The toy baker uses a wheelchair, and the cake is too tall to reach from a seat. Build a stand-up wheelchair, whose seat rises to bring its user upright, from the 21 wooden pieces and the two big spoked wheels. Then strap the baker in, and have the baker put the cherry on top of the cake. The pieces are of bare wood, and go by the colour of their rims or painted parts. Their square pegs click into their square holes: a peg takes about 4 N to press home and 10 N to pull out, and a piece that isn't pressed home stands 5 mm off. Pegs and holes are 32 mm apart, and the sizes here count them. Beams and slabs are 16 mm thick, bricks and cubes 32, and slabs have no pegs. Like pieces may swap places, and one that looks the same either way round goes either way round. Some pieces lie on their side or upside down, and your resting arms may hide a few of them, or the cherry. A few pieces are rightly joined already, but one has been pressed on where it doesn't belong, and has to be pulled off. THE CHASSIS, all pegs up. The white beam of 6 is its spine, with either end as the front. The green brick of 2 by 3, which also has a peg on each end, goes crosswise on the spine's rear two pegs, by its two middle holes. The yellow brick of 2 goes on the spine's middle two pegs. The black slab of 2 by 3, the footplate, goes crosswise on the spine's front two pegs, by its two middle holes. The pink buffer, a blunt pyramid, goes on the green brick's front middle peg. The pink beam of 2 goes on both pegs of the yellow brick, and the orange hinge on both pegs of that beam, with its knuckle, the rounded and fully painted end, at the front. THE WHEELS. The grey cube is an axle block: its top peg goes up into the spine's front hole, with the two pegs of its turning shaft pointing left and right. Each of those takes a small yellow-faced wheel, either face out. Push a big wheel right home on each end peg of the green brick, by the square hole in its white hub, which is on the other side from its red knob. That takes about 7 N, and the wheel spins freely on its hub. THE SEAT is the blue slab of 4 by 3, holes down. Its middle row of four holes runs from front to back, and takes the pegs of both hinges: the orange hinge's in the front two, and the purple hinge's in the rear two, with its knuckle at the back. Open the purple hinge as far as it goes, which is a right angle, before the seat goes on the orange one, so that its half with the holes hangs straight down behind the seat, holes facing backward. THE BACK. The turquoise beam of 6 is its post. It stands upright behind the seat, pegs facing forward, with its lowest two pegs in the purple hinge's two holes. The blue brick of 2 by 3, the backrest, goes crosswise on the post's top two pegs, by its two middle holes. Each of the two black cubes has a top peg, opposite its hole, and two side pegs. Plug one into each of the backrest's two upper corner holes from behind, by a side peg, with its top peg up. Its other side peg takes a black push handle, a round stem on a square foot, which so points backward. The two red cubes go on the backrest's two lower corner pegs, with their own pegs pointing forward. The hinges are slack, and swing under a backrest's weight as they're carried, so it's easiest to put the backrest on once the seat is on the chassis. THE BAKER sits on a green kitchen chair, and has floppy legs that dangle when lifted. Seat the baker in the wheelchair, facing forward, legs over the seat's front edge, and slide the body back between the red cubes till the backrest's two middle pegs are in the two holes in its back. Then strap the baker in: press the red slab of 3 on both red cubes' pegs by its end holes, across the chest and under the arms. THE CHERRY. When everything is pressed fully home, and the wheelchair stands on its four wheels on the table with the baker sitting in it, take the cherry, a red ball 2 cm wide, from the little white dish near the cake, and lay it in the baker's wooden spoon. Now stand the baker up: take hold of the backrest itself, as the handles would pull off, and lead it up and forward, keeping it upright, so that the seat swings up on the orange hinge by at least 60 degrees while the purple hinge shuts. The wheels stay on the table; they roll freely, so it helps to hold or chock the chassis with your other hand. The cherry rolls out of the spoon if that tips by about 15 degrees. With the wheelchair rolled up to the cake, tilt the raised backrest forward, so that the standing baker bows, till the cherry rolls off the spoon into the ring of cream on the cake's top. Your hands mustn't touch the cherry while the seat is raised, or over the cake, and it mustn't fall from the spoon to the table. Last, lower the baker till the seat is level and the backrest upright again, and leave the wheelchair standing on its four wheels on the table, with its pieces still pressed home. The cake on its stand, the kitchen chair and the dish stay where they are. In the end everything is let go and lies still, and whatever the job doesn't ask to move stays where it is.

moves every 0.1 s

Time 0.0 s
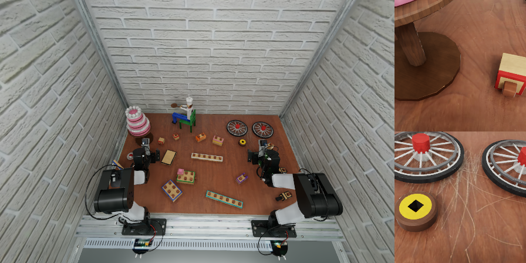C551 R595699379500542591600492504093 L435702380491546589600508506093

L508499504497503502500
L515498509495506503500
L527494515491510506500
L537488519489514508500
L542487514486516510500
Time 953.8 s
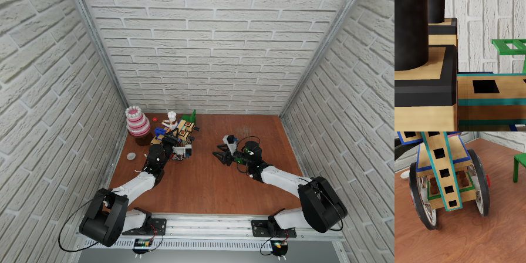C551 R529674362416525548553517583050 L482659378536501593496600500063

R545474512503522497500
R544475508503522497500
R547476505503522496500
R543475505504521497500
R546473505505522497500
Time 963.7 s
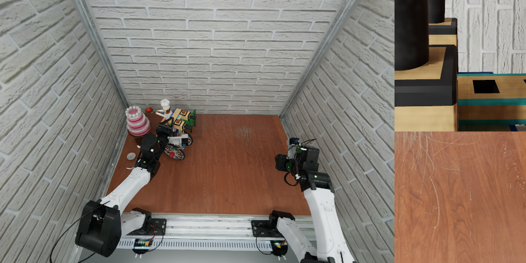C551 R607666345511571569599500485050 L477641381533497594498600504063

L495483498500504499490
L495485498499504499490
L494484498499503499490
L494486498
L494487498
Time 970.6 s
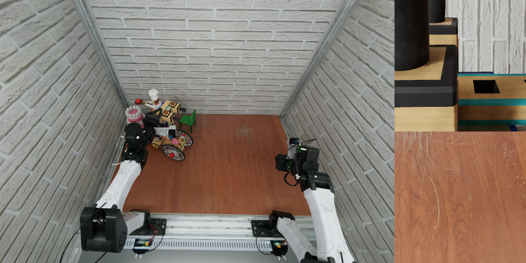C551 R607666345511571569599500485050 L465632385537498593499600502063

L500505500
L500505500
L500505500
L499504500
L499503500
L498503501497500498490
L497503501497500496490
L495503502496500495490
L494503502495500493490
L494503502494501492490
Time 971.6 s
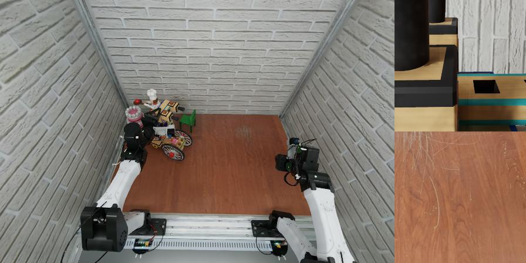C551 R607666345511571569599500485050 L464632386536498593502600501063

L495503502494501491490
L495503503494501491490
L495503503494501491490
L496503503494501492490
L496504503494501493490
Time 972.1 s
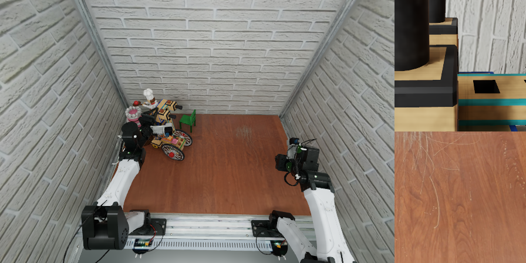C551 R607666345511571569599500485050 L461632386536498593511599498063

L497503502495501494490
L498503502495501494490
L499503501495501496490
L499503501496501497490
L500503501496501498490
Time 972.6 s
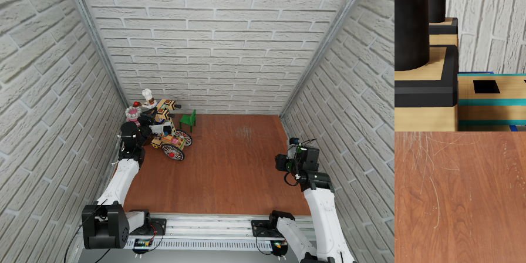C551 R607666345511571569599500485050 L461632387536498593514599496063

L500503501496501498490
L500503501497501498490
L500503501497501498490
L501503501497501498490
L501503501497501499490
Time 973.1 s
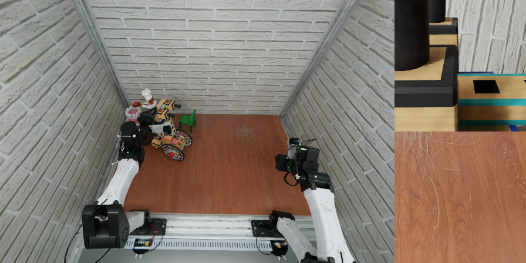C551 R607666345511571569599500485050 L460632387536498593515599496063

L501503501497501499490
L501503500497501499490
L501503500497501499490
L501503501497501499490
L501503501497501499490
L501503500497501499490
L501503500497501499490
L501503501497501499490
L501503501497501499490
L501503501497501499490
L501503501497501499490
L501503500497501499490
L501503500497501499490
L501502500497500499490
L501503500497501499490
L500503500
L500503500
L501503500497501499490
L501503500497500498490
L500503500497500497490
L500503500496500496490
L499503500496500496490
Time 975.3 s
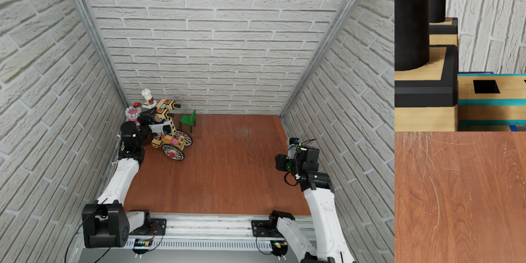C551 R607666345511571569599500485050 L460632387536499593518598495063

L499503500496501496490
L499502500497501497490
L499502500497501497490
L499502500497500497490
L499502500497500497490
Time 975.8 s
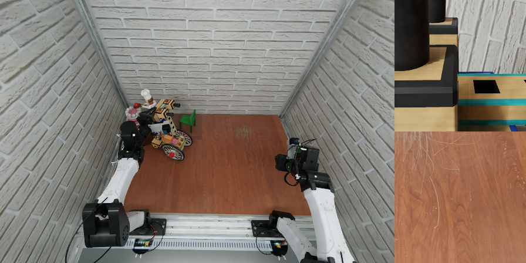C551 R607666345511571569599500485050 L460633388536499593521598493063

L499502500497501497490
L498502500497501497490
L498502500497501497490
L498502499497500498490
L499502499497500498490
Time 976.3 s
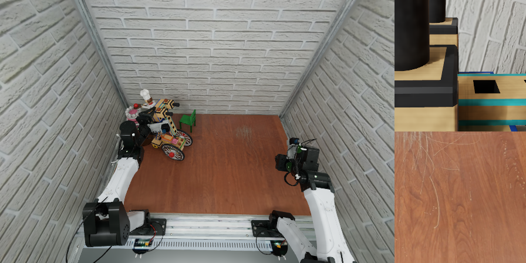C551 R607666345511571569599500485050 L459633388536499593523597492063

L499502499497500498490
L498502499497500497490
L498502500497500497490
L498502500497501497490
L498502500497501497490
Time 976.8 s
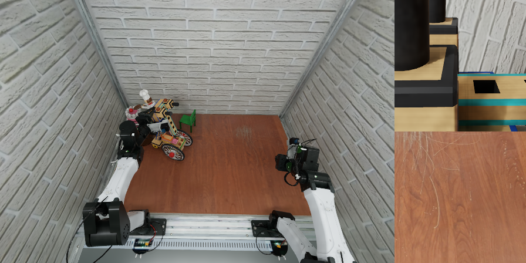C551 R607666345511571569599500485050 L459633388536500593526596491063

L498502499497501497490
L499502499498501498490
L499502499498501498490
L499502499498501498490
L499502499498501498490
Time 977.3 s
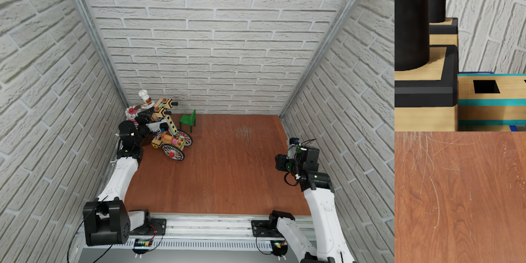C551 R607666345511571569599500485050 L458633388536500593528596490063

L499502499498501498490
L499502499
L500502499
hold
hold
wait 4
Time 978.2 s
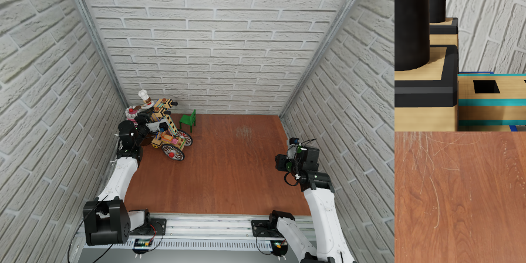C551 R607666345511571569599500485050 L458633388537500593529595489063

hold
hold
L503501498499500502490
L506500497499500504490
L509499496500500507490
L509499495502499510490
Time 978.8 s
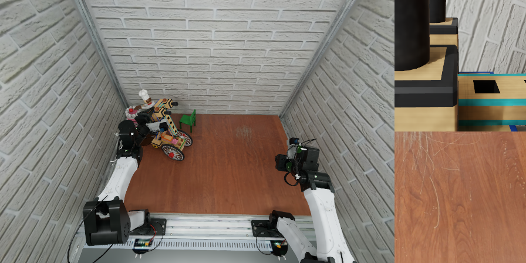C551 R607666345511571569599500485050 L459633388537500593527596489063

L511498494504499513490
L512496493505498515490
L512495492507498516490
L512494491508497516490
L510492490508497514490
